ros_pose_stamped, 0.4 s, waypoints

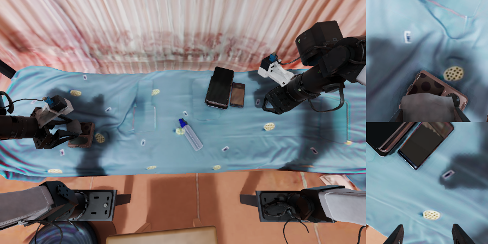R 290 -263 108, 16 11 -98, 53 -85 -1, 58. L 223 368 62, 29 -44 -85, -83 -56 1, 58. Camera 42 8 559, 38 1 -93, 1 -100 0
right_pose: {position: {x: 0.2902, y: -0.2635, z: 0.1082}, orientation: {x: -0.956, y: -0.275, z: -0.092, w: 0.033}}
right_gripper: {position: 0.0580}
left_pose: {position: {x: 0.2225, y: 0.3684, z: 0.0620}, orientation: {x: 0.850, y: -0.449, z: 0.242, w: 0.133}}
left_gripper: {position: 0.0582}

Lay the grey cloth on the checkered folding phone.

right_pose: {position: {x: 0.2904, y: -0.2633, z: 0.1084}, orientation: {x: -0.956, y: -0.275, z: -0.093, w: 0.033}}
right_gripper: {position: 0.0589}
left_pose: {position: {x: 0.2192, y: 0.3638, z: 0.0367}, orientation: {x: 0.836, y: -0.464, z: 0.253, w: 0.146}}
left_gripper: {position: 0.0545}
